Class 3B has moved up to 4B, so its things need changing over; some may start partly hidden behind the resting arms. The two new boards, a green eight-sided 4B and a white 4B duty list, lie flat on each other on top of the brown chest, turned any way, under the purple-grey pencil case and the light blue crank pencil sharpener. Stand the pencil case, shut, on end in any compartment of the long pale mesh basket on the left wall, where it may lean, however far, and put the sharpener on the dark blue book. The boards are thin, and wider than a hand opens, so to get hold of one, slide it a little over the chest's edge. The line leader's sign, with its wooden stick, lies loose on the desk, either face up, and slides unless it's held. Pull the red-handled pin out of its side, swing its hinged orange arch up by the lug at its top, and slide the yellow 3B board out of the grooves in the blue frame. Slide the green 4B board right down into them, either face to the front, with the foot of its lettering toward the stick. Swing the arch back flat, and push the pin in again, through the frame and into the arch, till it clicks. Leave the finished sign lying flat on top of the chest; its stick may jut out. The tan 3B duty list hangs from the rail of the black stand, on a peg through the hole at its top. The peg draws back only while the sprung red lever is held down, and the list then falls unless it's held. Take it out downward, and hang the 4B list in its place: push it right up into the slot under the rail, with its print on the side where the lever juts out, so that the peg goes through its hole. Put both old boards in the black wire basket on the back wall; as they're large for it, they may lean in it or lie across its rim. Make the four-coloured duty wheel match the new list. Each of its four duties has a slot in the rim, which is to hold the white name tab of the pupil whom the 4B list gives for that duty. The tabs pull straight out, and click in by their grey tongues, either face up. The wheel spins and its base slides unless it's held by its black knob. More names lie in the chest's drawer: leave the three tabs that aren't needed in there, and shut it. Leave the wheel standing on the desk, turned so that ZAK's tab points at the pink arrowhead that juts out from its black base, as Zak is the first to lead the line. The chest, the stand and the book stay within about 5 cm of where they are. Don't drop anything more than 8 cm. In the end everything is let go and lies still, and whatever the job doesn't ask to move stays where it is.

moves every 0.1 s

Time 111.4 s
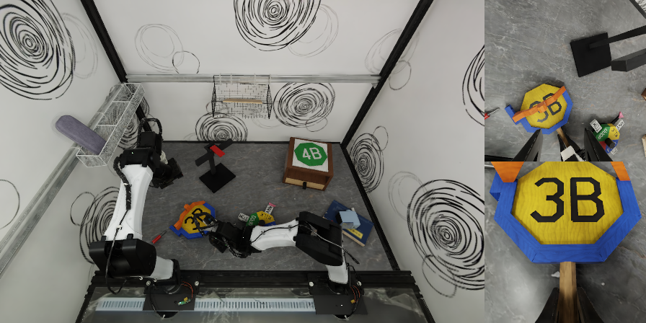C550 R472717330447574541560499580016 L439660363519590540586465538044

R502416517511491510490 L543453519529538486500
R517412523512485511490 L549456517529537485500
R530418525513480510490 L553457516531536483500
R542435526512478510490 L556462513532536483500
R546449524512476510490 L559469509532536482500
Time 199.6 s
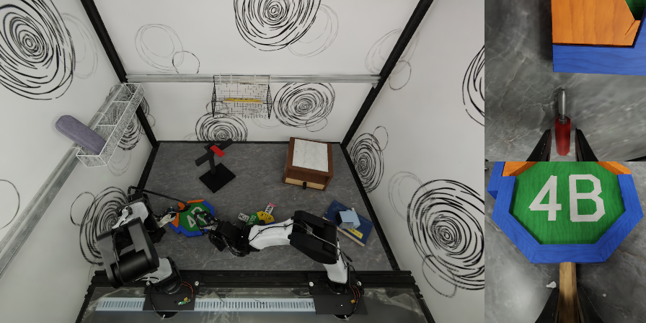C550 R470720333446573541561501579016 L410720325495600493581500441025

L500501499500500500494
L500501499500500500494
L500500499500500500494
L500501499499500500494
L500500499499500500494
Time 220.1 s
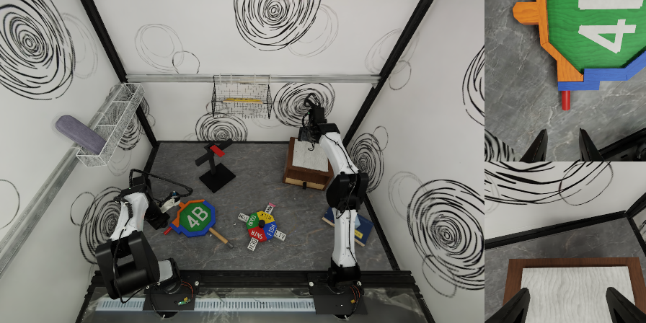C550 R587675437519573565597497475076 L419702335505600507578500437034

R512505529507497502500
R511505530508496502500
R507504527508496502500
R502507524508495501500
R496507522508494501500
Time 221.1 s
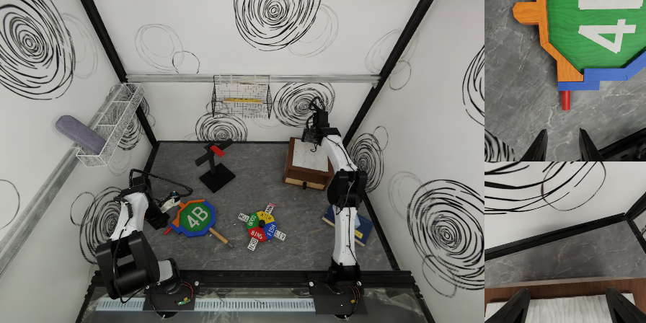C550 R594684443521571567596499471076 L419702335505600507578500437034

R492503510505494500500
R491499510505493500500
R491493511506493500500
R491491511507494500500
R491491510506494500500
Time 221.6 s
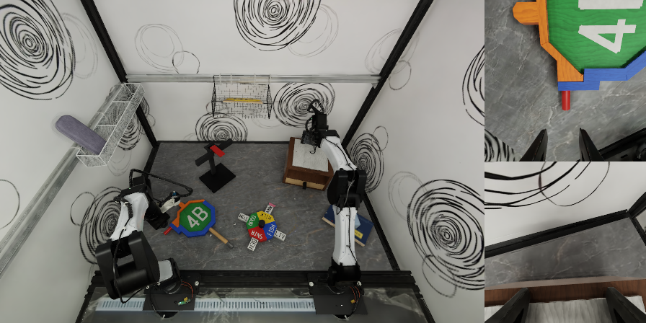C550 R594687443521572567596499471076 L419702335505600507578500437034

R491491510506493500500
R491491509505494500500
R491491509505494500500
R492491509506494500500
R491490509506494500500
R491491509505493500500
R491491508505494500500
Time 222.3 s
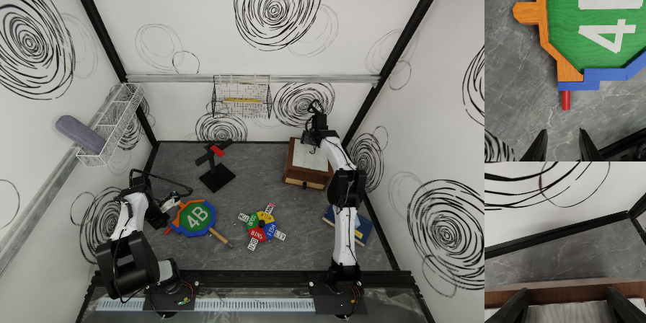C550 R594687443521571567596499471076 L419702335505600507578500437034

R492490508505494500500
R491490508505493500500
R491490508505494500500
R491490508505493500500
R491490508505494500500
R491490508505494500500
R492490508505494500500
R491491508505493500500
R491491508505494500500
R491490508505493500500
R491490508505494500500
R491491508505494500500
R491491508505494500500
R491490508505494500500
R491491508505494500500
R492496508505493500500
R492502508505494500500
R492508508505494500500
R492513506504494501500
R492519504502494501500
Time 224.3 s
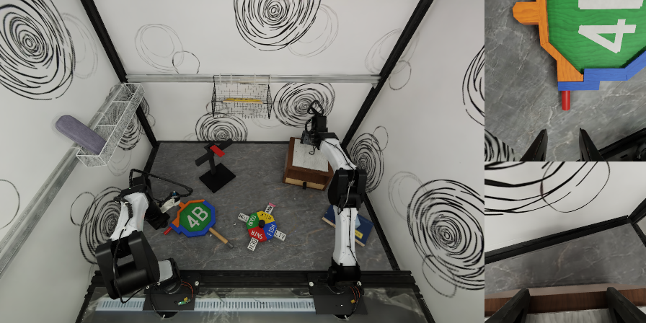C550 R594687445521567571596500472076 L419702335505600507578500437034

R492525503500494501500
R492530501499494501500
R492535498497494501500
R491539492496494501500
R490543488494494501500
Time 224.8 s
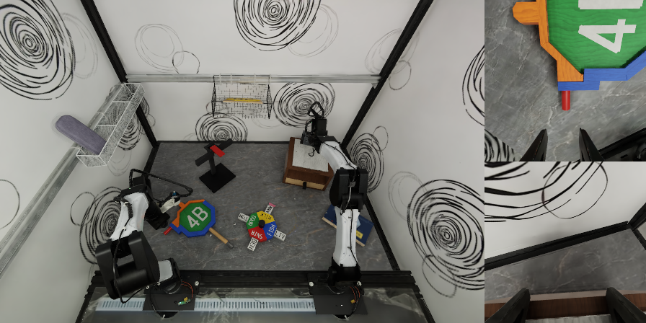C550 R594687446522562576596502471076 L419702335505600507578500437034

R488546482492494501500
R487549477490494501500
R486549470488494501500
R485550464486494501500
R485551461484495501500
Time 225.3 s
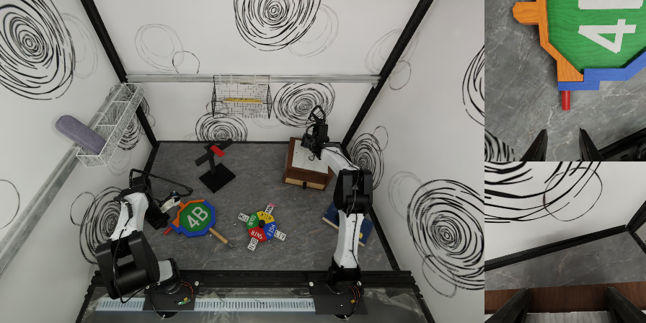C550 R594687442521556580596503472076 L419702335505600507578500437034

R483551460484495502500
R482551460483495502500
R481552459483495502500
R481552459483495502500
R481552458483495502500
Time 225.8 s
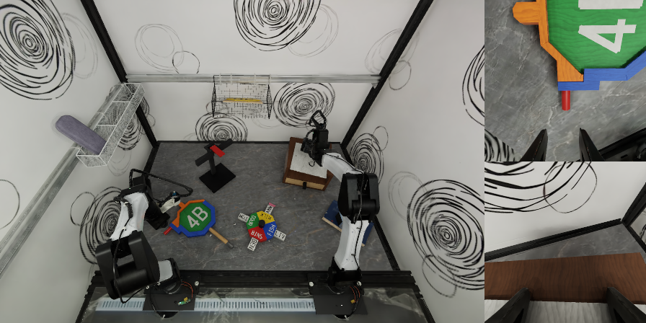C550 R593686434522555580596503472076 L419702335505600507578500437034

R481553457483495502500
R481553456482495502500
R481553456482495502500
R481554456481494502500
R483554463481494502500
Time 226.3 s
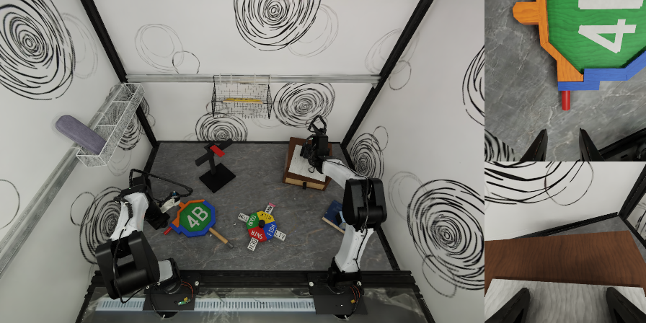C550 R590686425522555581596503471076 L419702335505600507578500437034

R485554470481494502500
R488545478480494501500
R489536482479494501500
R490526487480494501500
R491516493482494501500
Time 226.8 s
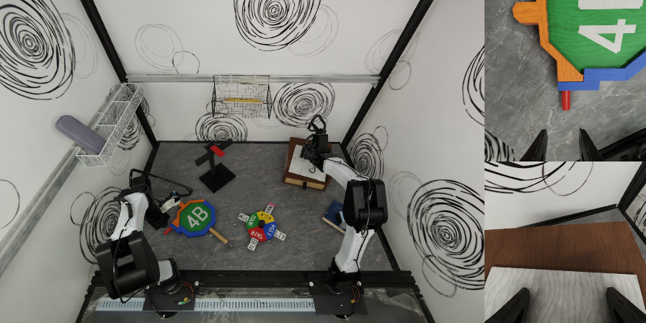C550 R590686422522562575596501471076 L419702335505600507578500437034

R492499501488494502500
R491482506493494502500
R487476494498494501500
R486475480502494501500
R485482471503495500500
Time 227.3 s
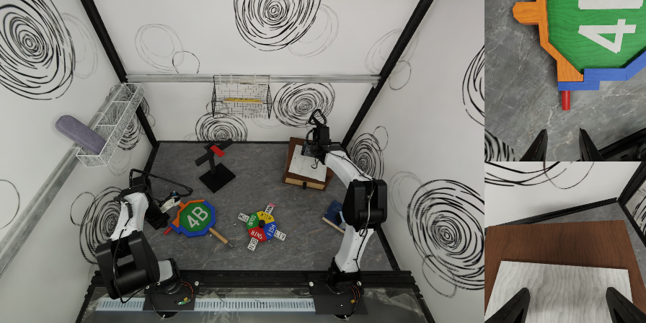C550 R589682419521569569596499472076 L419702335505600507578500437034

R483479465506495500500
R480475465510495499500
R480477464511496499500
R485479477511497499500
R486477480513497499500
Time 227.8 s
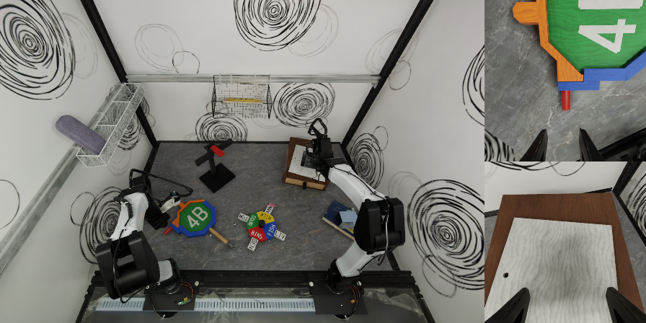C550 R585679402521567571596498474076 L419702335505600507578500437034

R486478477513498499500
R485480469512497499500
R486477477512497500500
R488477483512498500500
R488482486511498500500
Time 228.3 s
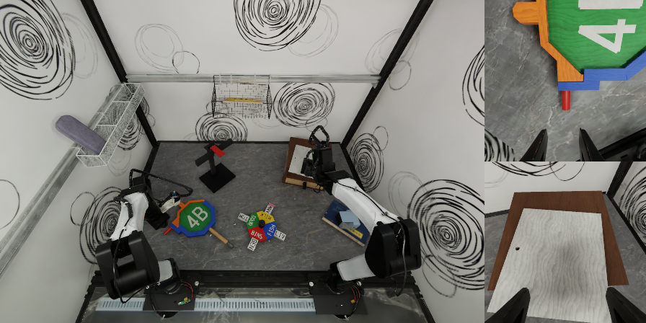C550 R582675390522562576596498474076 L419702335505600507578500437034

R487487486510497500500
R488487488509497500500
R490485492509497501500
R490485495509497501500
R491488495508497501500
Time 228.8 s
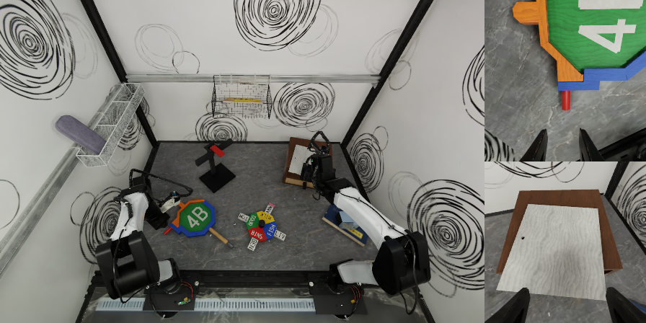C550 R580674384522559578596499474076 L419702335505600507578500437034

R490489496507497500500
R490489497507497500500
R490489496507497501500
R492491497506497501500
R493491500506497501500
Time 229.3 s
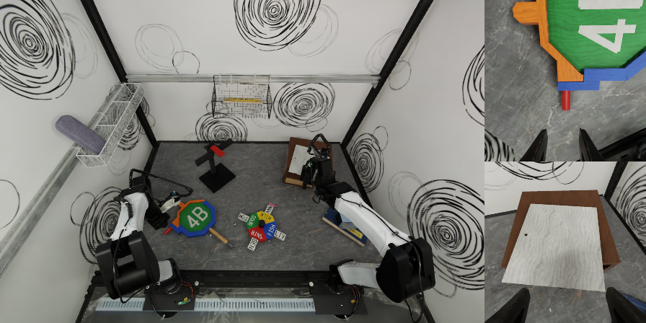C550 R579672381522557579596499473076 L419702335505600507578500437034

R493492502505497500500
R493493503505496500500
R492493503505496500500
R492494503505496500500
R492493503505496501500
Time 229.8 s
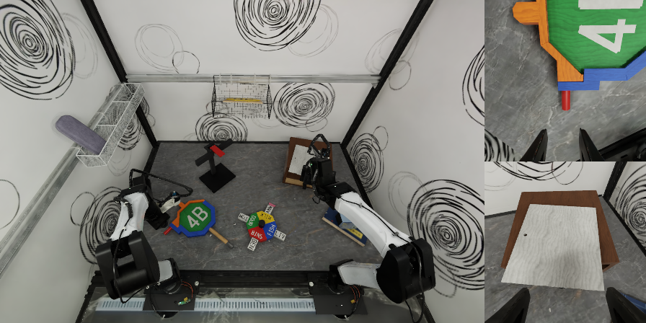C550 R579673381523557579596499473076 L419702335505600507578500437034

R492492503505496501500
R492492504505496501500
R492492504505496501500
R492492504505496501500
R492492504505496501500
R492492504505496501500
R493492503505496501500
R494494503504496500500
R495495502503497500500
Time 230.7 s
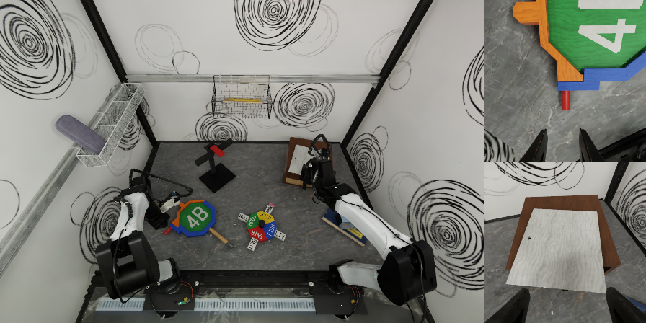C550 R578671381522554581597501474076 L419702335505600507578500437034

R495498502501497500500
R496499502
R496499501
R496499501
R496499501
R496499501
R496499502
R497499501
R497499501
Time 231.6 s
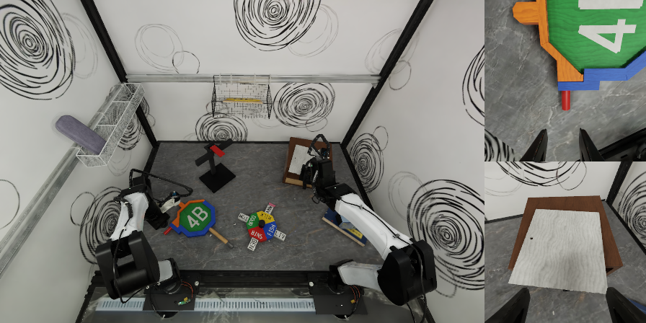C550 R578671381520554582597501475076 L419702335505600507578500437034

R498499501
R498499501
R504503521493501499500
R509507541486503499500
R512508559481505499500
R516511561478506499500
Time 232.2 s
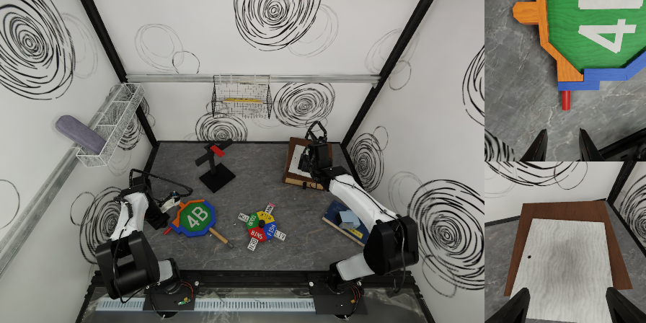C550 R579670396524561575596498472076 L419702335505600507578500437034

R515513557480505500500
R515514556481504501500
R517515558486503503500
R517516561489503504500
R516524552492502505500
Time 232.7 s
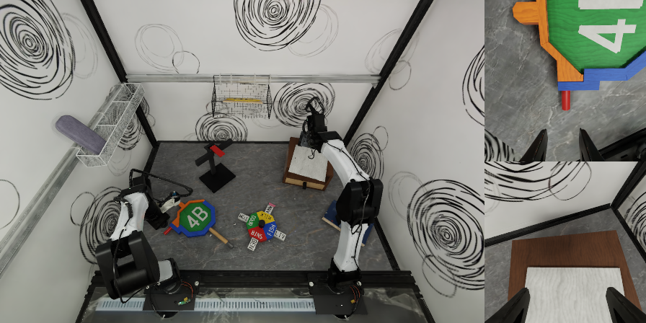C550 R585670425526569567594498466076 L419702335505600507578500437034

R514530542493501506500
R510536521493500505500
R506535511494500503500
R503535502495500502500
R502536500496500501500
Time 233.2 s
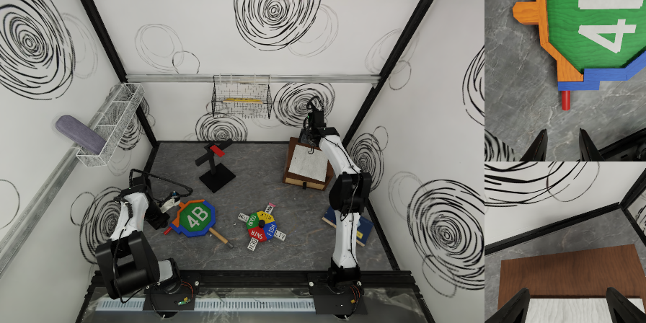C550 R587679433523573564594501466076 L419703335505600507578500437034

R502531500496500501500
R503516502
R502503505
R503503504
R503504503
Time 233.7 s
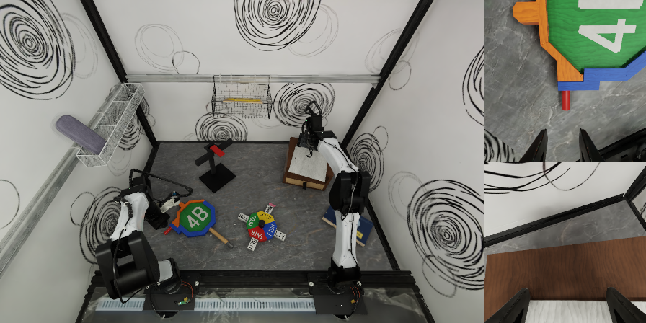C550 R587684433523574563594500466076 L419703335505600507578500437034

R503505502
R503505502
R503505502
R503505502
R503505502
R503505502
R503505502
R503505502
R503505502
R503505502
R503505502
R502504502
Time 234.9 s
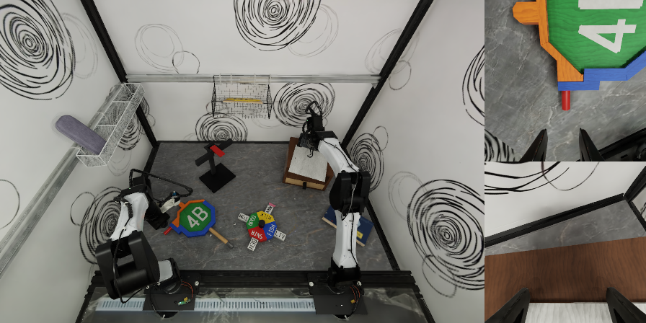C550 R588684433522575563594500466076 L419703335505600507578500437034

R500503501
hold
R500498501
R500498501
R499498501
R500498501
R500498501
R500498501
R500504501
R500510502
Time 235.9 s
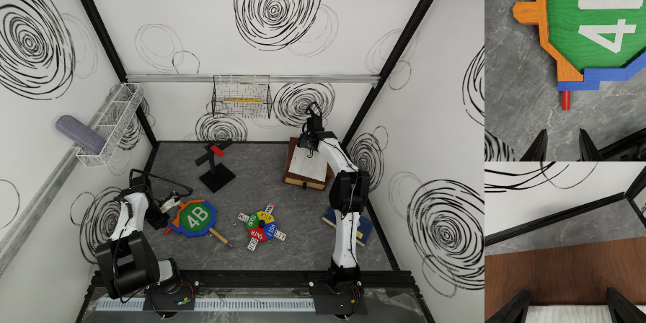C550 R588685434522575563594501466076 L419703335505600507578500437034

R500518501
R501525499
R501527498
R502528498
R501534492497500500500
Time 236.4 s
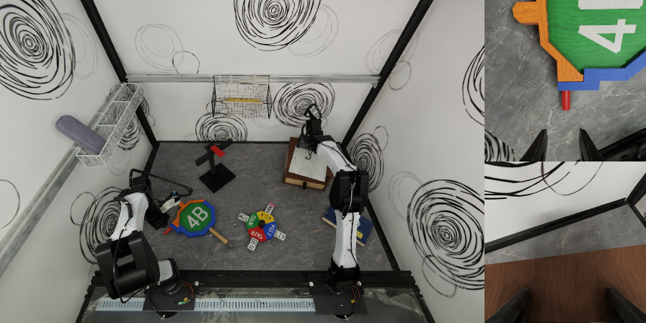C550 R588687436524570567594502465076 L419703335505600507578500437034

R500540487495500501500
R499546480492500501500
R497551475489500501500
R496551467487500501500
R494551459484500501500
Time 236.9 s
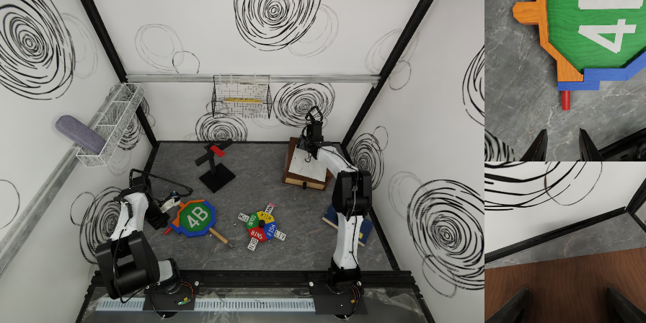C550 R588687436524562575594506466076 L419703335505600507578500437034

R492551453482500501500
R492552446480500500500
R492552443479500500500
R491553442478500500500
R492552450478500501500
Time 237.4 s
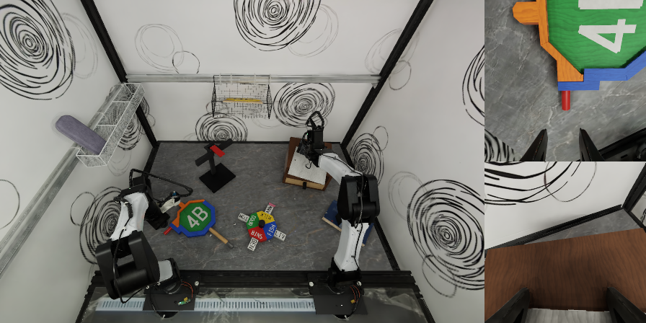C550 R587686429524560577594507466076 L419703335505600507578500437034

R494552458478501500500
R496544466476500500500
R498535469475500500500
R499525474476500500500
R500516482479500500500
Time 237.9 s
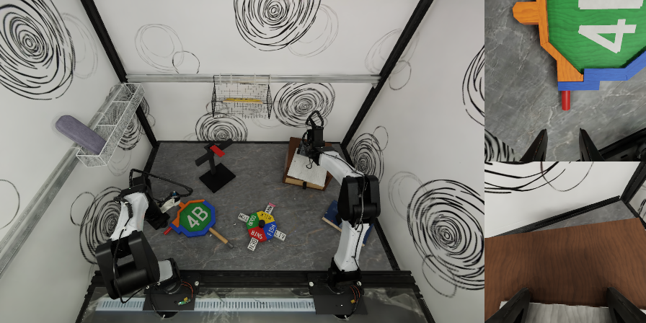C550 R587687426524567571594503465076 L419703335505600507578500437034

R500498489484500500500
R499480494489500501500
R495470479497499500500
R492467462504498499500
R488477437506497497500
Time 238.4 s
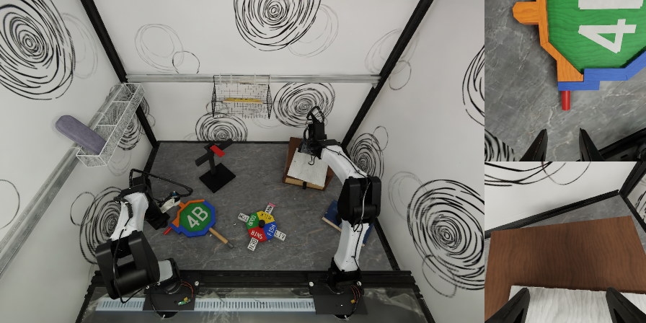C550 R586683420522572565594501467076 L419703335505600507578500437034

R485470429512496496500
R481464430517495496500
R483465432518495495500
R486469434518496495500
R488473434518496494500
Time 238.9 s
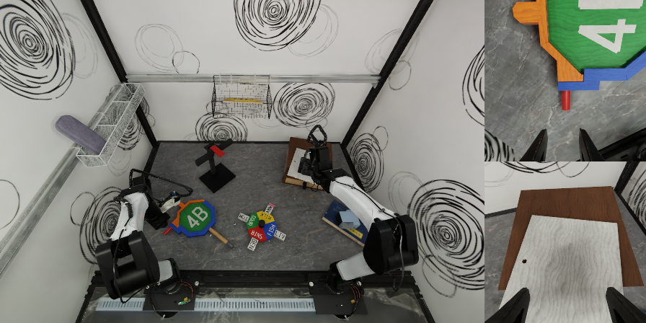C550 R578676390518562576597502476076 L419703335505600507578500437034

R494478457514499495500
R500483479509501496500
R504488497506503497500
R504496498503502497500
R504498498502502497500
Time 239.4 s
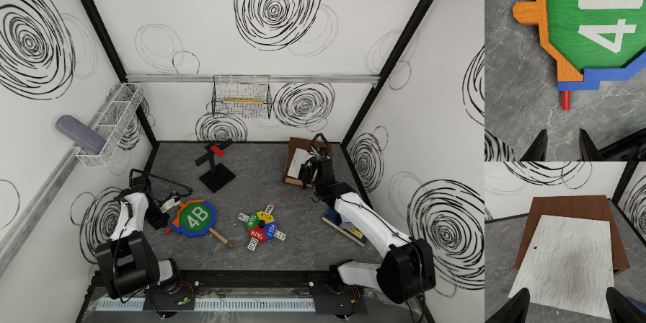C550 R576671382517555582597503478076 L419703335505600507578500437034

R504499497501502498500
R504499497501501497500
R504499497
R503500497
R503500497
R503500497
R503500497
R503500496
R503500496
R503500496
R503500496
R503500496
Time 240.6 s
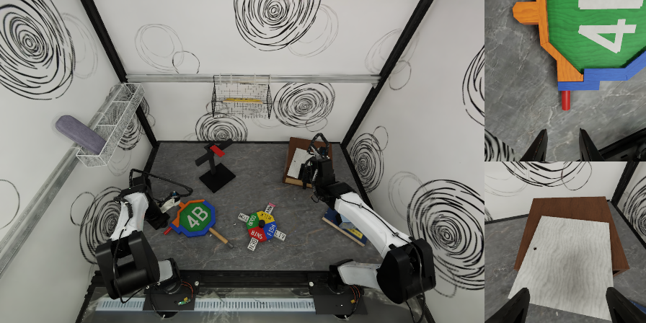C550 R576671382518554582597502478076 L419703335505600507578500437034

R503500497
R503498497
R501496498
R501496498
R500496498
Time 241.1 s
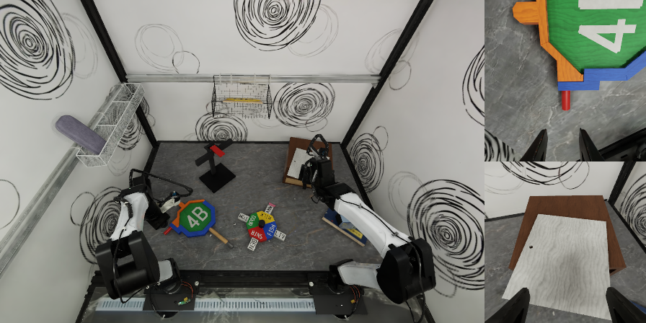C550 R577672382520554582597500477076 L419703335505600507578500437034

R500496498
R500496499
R500496499
R496494500513511513484
R493492501524521525484
R489496499530526531491
R490496499532528534500
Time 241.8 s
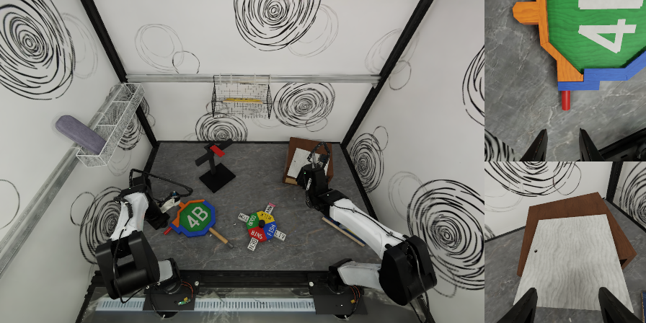C550 R574675381524545586592519465061 L419703335505600507578500437034

R492495499532528535500
R493498499532528535500
R493502497531527535500
R493504496531526534500
R493503494532524534500
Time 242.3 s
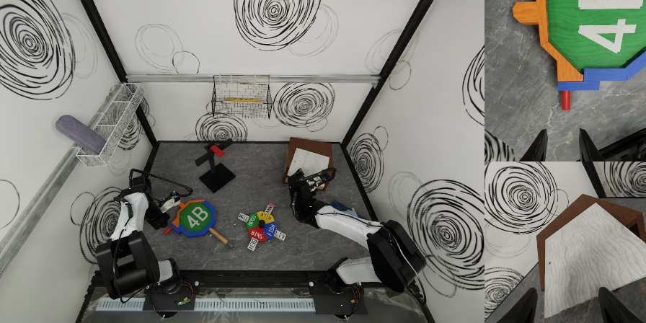C550 R568678380537526589564562455061 L419703335505600507578500437034

R493503494533523534500
R493504492534522534500
R492505491535521534500
R492506490534518533500
R491507489534516533500
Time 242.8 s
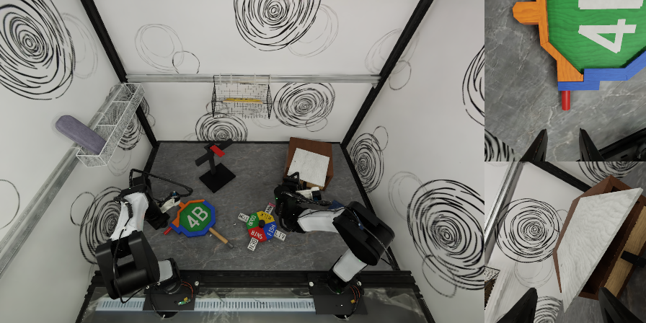C550 R562683378551508586528592474061 L419703335505600507578500437034

R495512491530514530500
R497518493526513527500
R505513500519510520500
R510505508514506514500
R512497515509503509500
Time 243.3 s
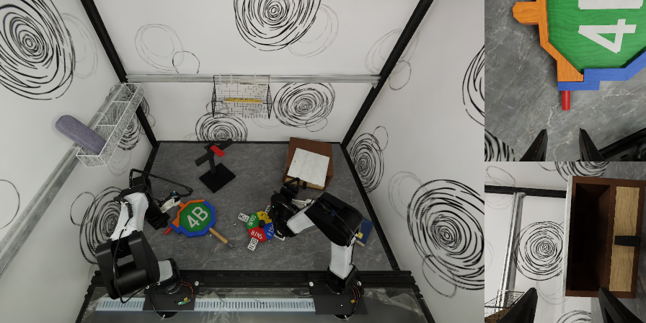C550 R563689377561500579503600497061 L419703335505600507578500437034

R512497519506501506500
R510500522502499502500
R507503523
R506505524499496499500
R506505525499496499500
